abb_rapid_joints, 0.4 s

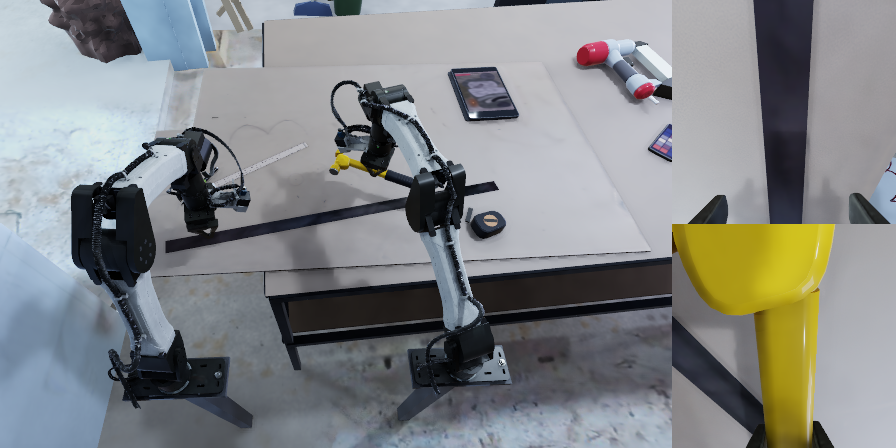R joints 16 149 151 -87 0 -50, 488 -159 94, 8 3 -100, 91 -40 7, 23. L joints -6 109 83 -65 0 73, 346 263 79, -2 0 -100, -98 -18 2, 67. Camera -190 -22 888, 54 -3 -84, -4 -100 1
T_ROB_R: MoveAbsJ [16.2,148.7,150.9,-87.3,0.0,-50.1], vmax, fine, tool0;
T_ROB_R: g_MoveTo 22.7;
T_ROB_L: MoveAbsJ [-6.1,109.3,82.8,-64.6,-0.2,73.5], vmax, fine, tool0;
T_ROB_L: g_MoveTo 66.8;

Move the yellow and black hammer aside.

T_ROB_R: MoveAbsJ [15.5,155.4,154.7,-83.9,0.3,-73.0], vmax, fine, tool0;
T_ROB_R: g_MoveTo 12.5;
T_ROB_L: g_MoveTo 65.8;
